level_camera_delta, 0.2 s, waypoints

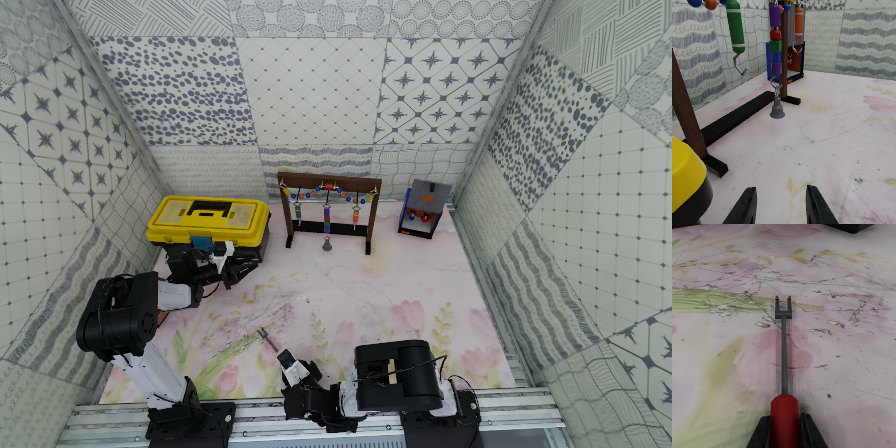R -120 860 213, -61 44 66, 73 -2 69, 18. L -239 737 466, 90 9 42, 43 -1 -90, 31. Camera 876, 1 77 64, 100 -2 0

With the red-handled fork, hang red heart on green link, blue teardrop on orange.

R511467507500503499486 L500500500500500500501
